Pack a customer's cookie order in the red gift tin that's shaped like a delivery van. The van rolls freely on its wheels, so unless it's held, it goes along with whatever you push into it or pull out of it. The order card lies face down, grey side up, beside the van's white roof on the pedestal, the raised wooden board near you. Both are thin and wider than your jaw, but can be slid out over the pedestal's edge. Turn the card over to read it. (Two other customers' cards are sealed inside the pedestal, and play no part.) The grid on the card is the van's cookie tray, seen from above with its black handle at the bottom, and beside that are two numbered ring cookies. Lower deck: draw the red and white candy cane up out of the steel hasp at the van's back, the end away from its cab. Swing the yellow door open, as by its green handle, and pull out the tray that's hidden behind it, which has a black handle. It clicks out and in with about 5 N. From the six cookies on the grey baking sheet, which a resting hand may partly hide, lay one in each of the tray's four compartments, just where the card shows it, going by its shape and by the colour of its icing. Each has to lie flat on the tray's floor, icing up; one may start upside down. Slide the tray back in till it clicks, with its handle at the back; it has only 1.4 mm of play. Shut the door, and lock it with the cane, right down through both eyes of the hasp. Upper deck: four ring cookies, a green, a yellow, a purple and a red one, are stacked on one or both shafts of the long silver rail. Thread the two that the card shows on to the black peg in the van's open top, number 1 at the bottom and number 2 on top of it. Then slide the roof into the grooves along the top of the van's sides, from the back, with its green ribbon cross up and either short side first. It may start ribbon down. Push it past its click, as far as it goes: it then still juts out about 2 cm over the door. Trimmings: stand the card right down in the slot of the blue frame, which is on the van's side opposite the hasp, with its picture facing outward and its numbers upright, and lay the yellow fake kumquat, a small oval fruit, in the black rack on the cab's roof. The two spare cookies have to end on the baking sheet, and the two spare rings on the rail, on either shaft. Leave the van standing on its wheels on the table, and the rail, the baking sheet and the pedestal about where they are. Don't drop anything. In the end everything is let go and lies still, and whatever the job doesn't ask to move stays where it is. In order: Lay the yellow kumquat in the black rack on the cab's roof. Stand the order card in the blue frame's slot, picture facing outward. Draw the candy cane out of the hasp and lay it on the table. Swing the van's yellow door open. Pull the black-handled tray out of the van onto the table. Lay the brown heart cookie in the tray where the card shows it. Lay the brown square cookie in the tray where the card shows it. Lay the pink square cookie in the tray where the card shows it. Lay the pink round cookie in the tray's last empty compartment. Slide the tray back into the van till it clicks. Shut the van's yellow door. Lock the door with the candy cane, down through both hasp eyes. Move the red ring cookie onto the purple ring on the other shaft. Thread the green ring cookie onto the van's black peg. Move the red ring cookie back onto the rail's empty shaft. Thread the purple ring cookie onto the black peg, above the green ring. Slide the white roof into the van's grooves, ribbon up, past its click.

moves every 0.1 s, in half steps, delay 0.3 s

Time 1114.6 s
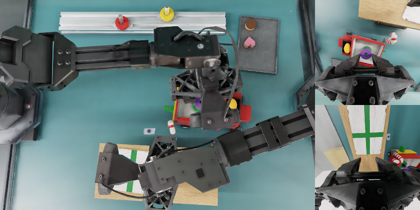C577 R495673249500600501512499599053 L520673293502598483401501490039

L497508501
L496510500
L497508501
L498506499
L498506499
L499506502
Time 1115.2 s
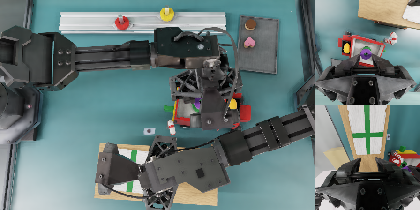C577 R495673249500600501512499599053 L520674292502598483401500490039

L500504500
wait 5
L500506500
L500512500
L500518500
L497522501
L497524501
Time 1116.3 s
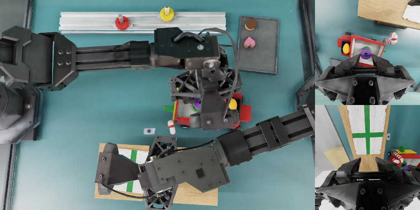C577 R495673249500600501512499599053 L520675292502598483401500490039

L497522501
L497518501
L497514501
L497510501
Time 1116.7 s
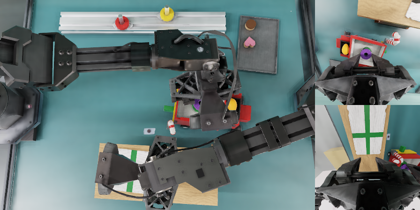C577 R495673249500600501512499599053 L520677292502598483401500490039

L497506501
L497506501
L497506501
L497506501
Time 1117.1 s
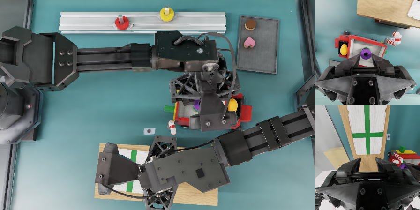C577 R495673249500600501512499599053 L520678292502598483401500490039

L499504502
hold
hold
hold
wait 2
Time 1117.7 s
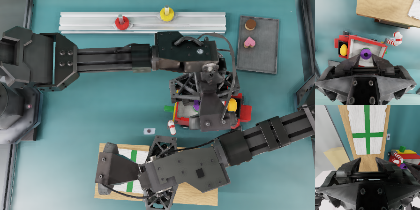C577 R495673249500600501512499599053 L520679292502598483401500490039

R506508499498498499500 L500500500500500500514
R512520500498496499500 L500500500500500500509
R512530500 L500500500500500500506
R507530500
R506514499
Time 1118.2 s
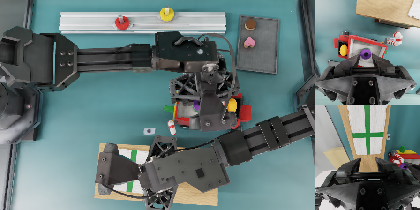C577 R495675249501600500511500599053 L520679292501598483401500490048

R503504499
R504500500 L500482500
R504500500 L500466500
R504500500 L497442501497496501500
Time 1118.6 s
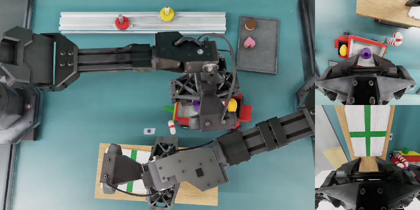C577 R496678249501600500511500599053 L520679292501598483401500490048

R504500500 L493428500496490500500
R504500500 L475434498491476499500
L460440496487466499500
L451446499483460496500
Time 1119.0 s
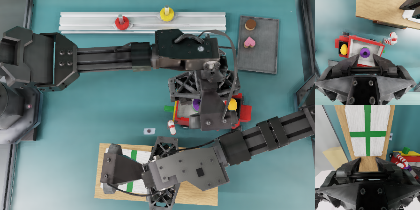C577 R496678249500600500510500599053 L518675292498598481401496489048

L447454502482458498500
L447460502482458498500
L446464499482456498500
L449466498483456496500
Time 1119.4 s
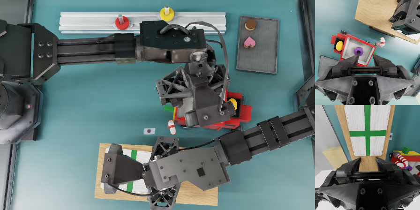C577 R496678249501600500510500599053 L511670290500596473404492472048

L450466497485456498500
L452468498485456498500
L452470498485456498500
L452474498483456496500
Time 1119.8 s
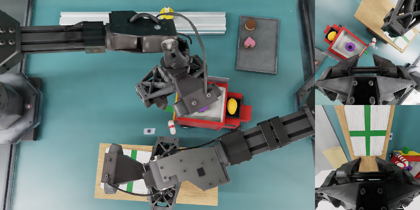C577 R496678249501600500510500599053 L501667290506593464414487450048

L452476500483456496500
L453476499483456496500
L455478500485456498500
L457480496486456496500
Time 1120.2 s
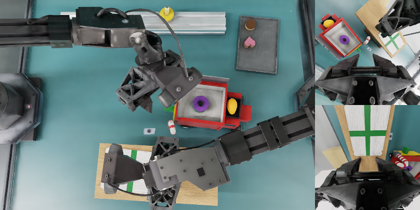C577 R496678249501600500510500599053 L491663288517589458432480430048

L459484498486456496500
L462486497484454495500
L463488498484454495500
L464492496487456494500
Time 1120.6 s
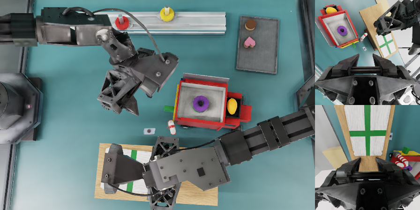C577 R496678249501600500510500599053 L483661287529585456452473417048

L467494496487456494500
L471498493485456493495
L473498490485456493495
L473500487485458493500
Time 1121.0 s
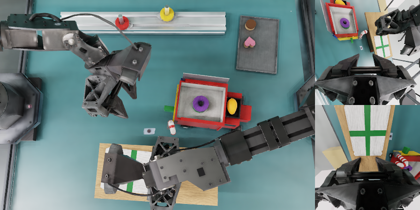C577 R496678249501600500510500599053 L476659286543580458474466410048

L471502482484460492500
L474506481484462492500
L476508482482462491500
L476508482482462491500
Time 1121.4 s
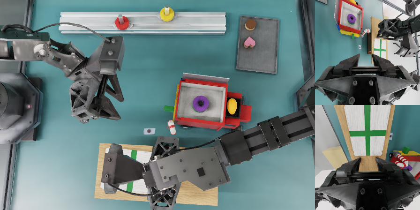C577 R496678249501600500510500599053 L470659284557574463497457410043

L477510481482462491500
L477514481479464492500
L480512480478466490500
L480516480477464492500
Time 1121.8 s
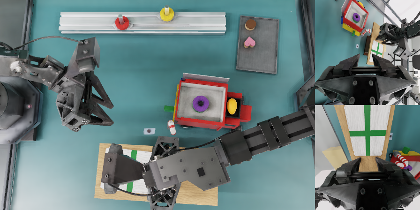C577 R496678249501600500510500599053 L465660281569566470516446417043

L481518478475466491500
L480520475478470490500
L479520477475470491500
L480524475472470492500
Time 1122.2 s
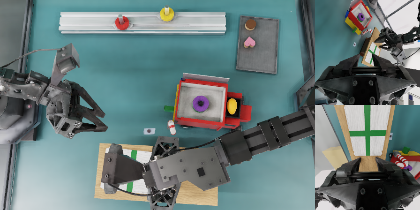C577 R496678249501600500510500599053 L462661278577559475528434430043

L482526472472470492500
L482528469475474491500
L481532467477476492500
L480534464476476489500
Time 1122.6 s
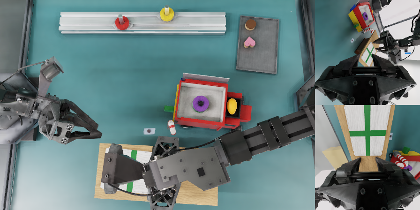C577 R496678249501600500510500599053 L458664273585550481536420452043

L479536463475476487500
L476538459479478482500
L477538457482480477500
L476538456489486469495
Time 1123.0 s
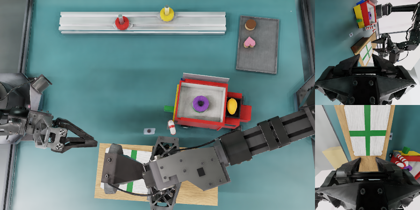C577 R496678249501600500510500599053 L454668266591540488537410479043

L476534459494490465495
L482522472500496474500
L487518473500500474500
L490518475498500473500
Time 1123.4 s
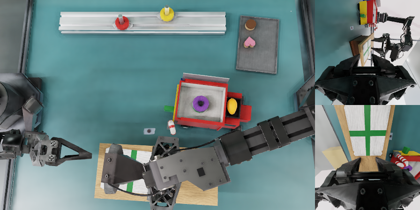C577 R496678249501600500510500599053 L451674259596527494527404495041

L488516471499502471500
L490512479503504481500
L500508488505504489500
L510506492503504492500
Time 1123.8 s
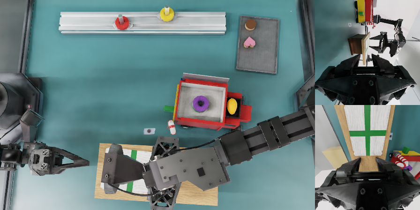C577 R496678249501600500510500599053 L449677254600509497509400499039

L514508492503504492500
L517508496503502492500
L517508496503502492500
L515506495503502492500
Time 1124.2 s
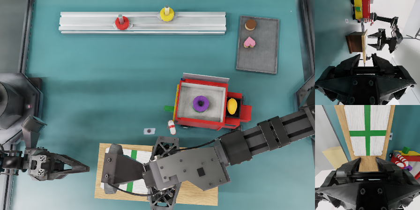C577 R496678249501600500510500599053 L449678252600504495504400499039

L508506498
L503506499
L499506502
L501504503
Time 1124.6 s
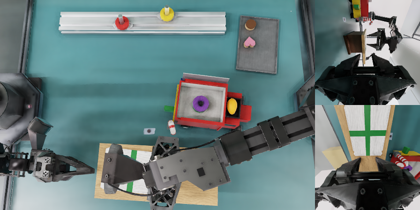C577 R496678249501600500510500599053 L452678251600499495499400500039

L501504503
L499504502
L499504502
hold
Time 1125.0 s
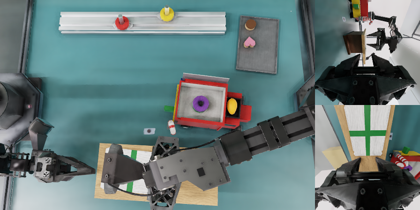C577 R496678249501600500510500599053 L452678250600499494499400499039

hold
hold
hold
R480500502500498500500
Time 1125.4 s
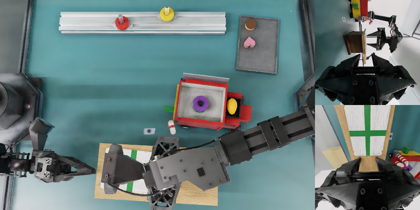C577 R496678249501600500510500599053 L452678250600498494498400499039

R464502501
R450508504500496500500
R454516506
R458518511501498498500
R472522511
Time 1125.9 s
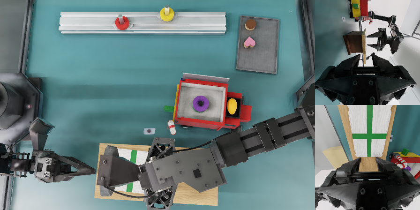C577 R492677248500600500508500600053 L452678250600498494498400499039

R474518512500498500500
R475518513
R474514512
R474514514
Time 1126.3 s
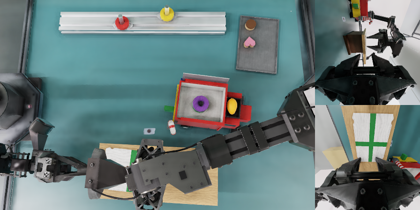C577 R488677247500600500506500600053 L452678250600498494498400499039

R474514514
R474512514501500498500
R481512514
R488514511
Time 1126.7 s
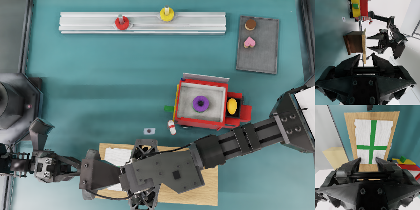C577 R485677247500600499505501600053 L452678250600498494498400499039

R490514512
R490514512
R500500500
R500500500500500500500
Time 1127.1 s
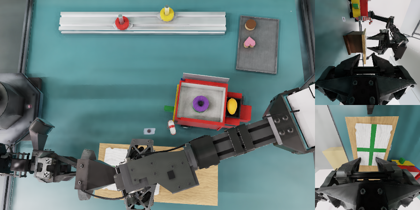C577 R484677248500600500504500600053 L452678250600498494498400499039

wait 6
R497500505
R494502510
R490502515
R491500513
R492502512
